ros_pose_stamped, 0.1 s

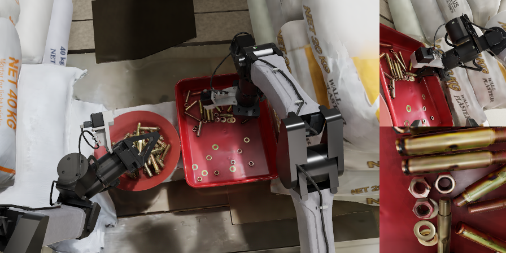R 472 -190 118, 0 4 -100, 99 -15 -1, 8. L 368 45 249, 57 -82 -5, -37 -31 88, 40. Camera 52 -21 934, 44 -3 -90, -10 -99 -2
right_pose: {position: {x: 0.4717, y: -0.1896, z: 0.1184}, orientation: {x: -0.757, y: -0.653, z: -0.012, w: 0.017}}
right_gripper: {position: 0.0085}
left_pose: {position: {x: 0.3681, y: 0.0448, z: 0.2491}, orientation: {x: 0.723, y: 0.038, z: 0.362, w: 0.587}}
left_gripper: {position: 0.0400}

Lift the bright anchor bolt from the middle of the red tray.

right_pose: {position: {x: 0.4688, y: -0.1819, z: 0.1589}, orientation: {x: -0.758, y: -0.652, z: -0.027, w: 0.023}}
right_gripper: {position: 0.0000}
left_pose: {position: {x: 0.3681, y: 0.0448, z: 0.2492}, orientation: {x: 0.723, y: 0.038, z: 0.362, w: 0.587}}
left_gripper: {position: 0.0397}
